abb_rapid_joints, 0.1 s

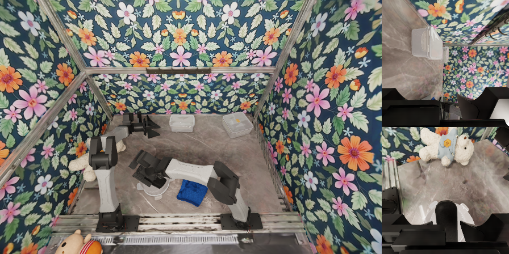R joints 66 116 92 -26 0 0, 206 159 105, 26 59 -76, 92 -40 0, 74. L joints 1 132 95 -6 74 -50, 477 142 144, 22 -96 -18, 5 -18 98, 69. Camera -115 -54 906, 63 -1 -77, -1 -100 0
T_ROB_R: MoveAbsJ [66.1,116.0,91.9,-25.6,-0.1,-0.3], vmax, fine, tool0;
T_ROB_R: g_MoveTo 74.0;
T_ROB_L: MoveAbsJ [1.4,131.5,95.2,-6.0,74.3,-49.6], vmax, fine, tool0;
T_ROB_L: g_MoveTo 68.8;

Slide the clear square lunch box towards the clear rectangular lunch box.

T_ROB_R: MoveAbsJ [60.7,103.2,86.5,-31.0,-0.7,-0.9], vmax, fine, tool0;
T_ROB_L: g_MoveTo 69.1;
